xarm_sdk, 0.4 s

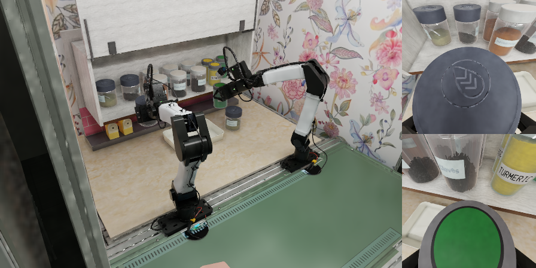R 416 -150 208, 81 19 -56, 23 -97 0, 68. L 384 245 242, 87 -11 -49, -13 -99 0, 84. Camera -668 694 866, 69 -47 -54, -56 -83 0
right.set_servo_cartesian([415.7, -150.2, 208.2, 179.9, -56.0, 13.6])
right.set_gripper_position(626)
left.set_servo_cartesian([384.3, 245.2, 242.0, -179.5, -60.8, -7.7])
left.set_gripper_position(774)

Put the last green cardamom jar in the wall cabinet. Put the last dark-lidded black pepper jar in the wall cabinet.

right.set_servo_cartesian([415.3, -214.4, 259.1, 180.5, -59.5, 9.4])
right.set_gripper_position(440)
left.set_servo_cartesian([395.7, 238.3, 264.6, -179.6, -59.7, -16.0])
left.set_gripper_position(597)
